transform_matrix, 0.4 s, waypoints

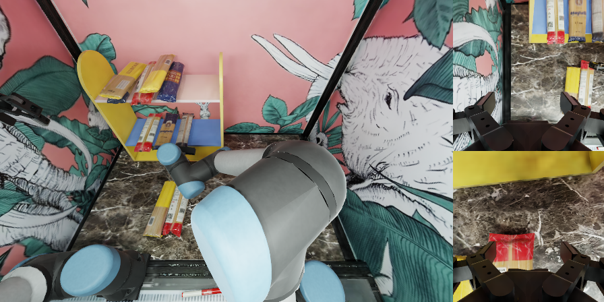R 403 138 83, 32 -4 -95, -6 -100 2, 84. L 290 486 486, 26 1 -97, 6 -100 0, 85. Camera -27 -59 798, 63 3 -77, 6 -100 1
right matrix: 0.946 -0.057 0.319 0.403 -0.048 -0.998 -0.037 0.138 0.321 0.019 -0.947 0.083; gripper: 0.084
left matrix: 0.965 0.056 0.257 0.290 0.055 -0.998 0.012 0.486 0.257 0.003 -0.966 0.486; gripper: 0.085

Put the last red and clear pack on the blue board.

right matrix: 0.940 -0.066 0.334 0.386 -0.062 -0.998 -0.023 0.161 0.335 0.001 -0.942 0.067; gripper: 0.085
